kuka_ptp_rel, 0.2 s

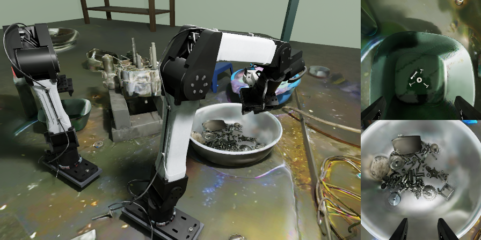R joints -25 100 89 -64 -27 -59, 375 -280 207, 41 32 -86, 61 -79 0, 38. L joints 61 73 51 -36 5 5, 170 462 160, 32 42 -85, 81 -59 2, 87. Camera -295 -432 565, 73 45 -52, 53 -85 0

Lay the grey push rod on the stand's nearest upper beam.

R: PTP_REL {A1 2.05, A2 1.47, A3 -1.56, A4 2.36, A5 -0.41, A6 -1.22}
R: GRIP(33.8)
L: PTP_REL {A1 0.21, A2 -0.02, A3 -0.08, A4 0.05, A5 0.26, A6 0.09}
